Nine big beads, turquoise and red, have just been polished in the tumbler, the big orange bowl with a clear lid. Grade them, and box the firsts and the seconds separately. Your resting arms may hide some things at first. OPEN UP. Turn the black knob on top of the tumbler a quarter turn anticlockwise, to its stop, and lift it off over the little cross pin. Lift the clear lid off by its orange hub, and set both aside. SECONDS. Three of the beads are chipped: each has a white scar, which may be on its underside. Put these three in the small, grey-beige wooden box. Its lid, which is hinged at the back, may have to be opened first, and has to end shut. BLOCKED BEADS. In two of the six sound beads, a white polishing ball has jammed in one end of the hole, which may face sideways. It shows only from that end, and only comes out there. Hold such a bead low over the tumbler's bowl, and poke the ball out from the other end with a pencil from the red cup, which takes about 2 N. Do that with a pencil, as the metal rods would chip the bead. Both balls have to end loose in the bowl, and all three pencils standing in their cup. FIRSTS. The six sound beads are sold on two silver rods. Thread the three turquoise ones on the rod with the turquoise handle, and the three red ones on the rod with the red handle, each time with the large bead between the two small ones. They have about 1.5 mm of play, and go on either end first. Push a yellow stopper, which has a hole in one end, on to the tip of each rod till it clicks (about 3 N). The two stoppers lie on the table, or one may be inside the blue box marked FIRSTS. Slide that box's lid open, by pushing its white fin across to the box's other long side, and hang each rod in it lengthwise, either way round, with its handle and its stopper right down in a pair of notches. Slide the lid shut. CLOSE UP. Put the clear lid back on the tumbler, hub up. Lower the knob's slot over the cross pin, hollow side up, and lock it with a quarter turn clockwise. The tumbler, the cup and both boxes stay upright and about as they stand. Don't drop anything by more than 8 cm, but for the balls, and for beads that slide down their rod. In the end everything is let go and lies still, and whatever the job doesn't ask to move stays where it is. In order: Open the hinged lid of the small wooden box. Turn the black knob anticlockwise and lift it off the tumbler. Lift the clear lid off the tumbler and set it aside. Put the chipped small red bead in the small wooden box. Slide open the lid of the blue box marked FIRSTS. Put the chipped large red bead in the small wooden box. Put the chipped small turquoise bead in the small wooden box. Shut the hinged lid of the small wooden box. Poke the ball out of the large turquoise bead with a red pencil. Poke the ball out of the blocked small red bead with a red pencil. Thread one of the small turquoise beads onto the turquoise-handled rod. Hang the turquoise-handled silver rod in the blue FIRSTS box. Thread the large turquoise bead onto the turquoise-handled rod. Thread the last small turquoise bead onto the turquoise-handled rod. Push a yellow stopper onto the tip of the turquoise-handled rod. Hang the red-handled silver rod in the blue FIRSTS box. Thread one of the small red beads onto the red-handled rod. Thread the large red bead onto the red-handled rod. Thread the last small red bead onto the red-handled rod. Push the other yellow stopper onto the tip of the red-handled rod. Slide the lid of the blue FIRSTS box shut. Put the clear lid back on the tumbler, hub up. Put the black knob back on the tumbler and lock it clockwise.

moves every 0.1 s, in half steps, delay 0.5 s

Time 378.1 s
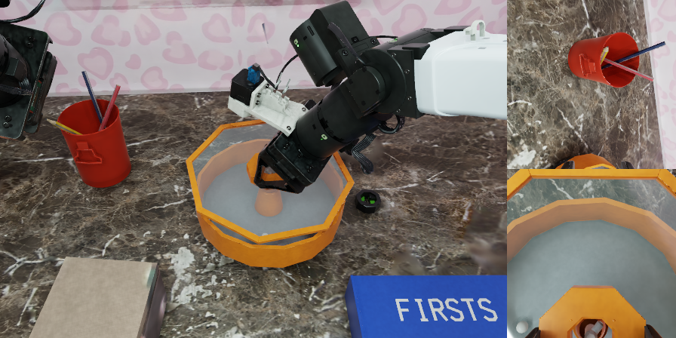C544 R506604358451582529550499587058 L440572349486578561519441579028

R500500500500500500490
R500500500500500500490
R500486500
R500486500
R501490498
R501496498500498500490
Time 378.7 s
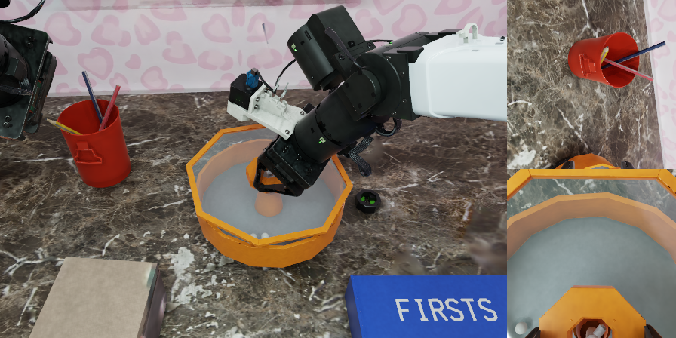C544 R506607358452584527549500587058 L440572349486578561519441579028

R504500498
R505504496499498497490
R505508496
R506512494498498496490
R506512494
R505510496
R505510496
R505510496
R506510494
R505510496
R505510496
R505510496
R505510496
R505508496
R504506498
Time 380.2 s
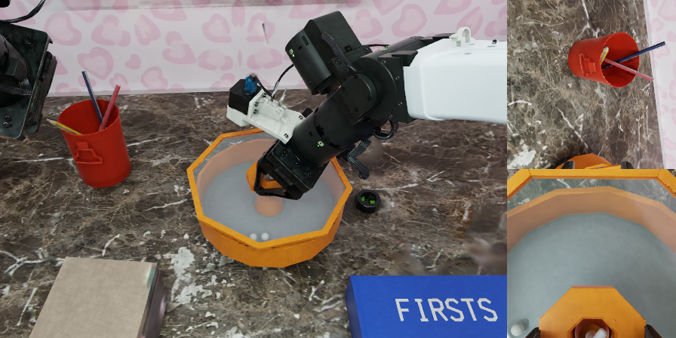C544 R506607358452584527549500587058 L440572349486578561519441579028

R503504499
hold
hold
hold
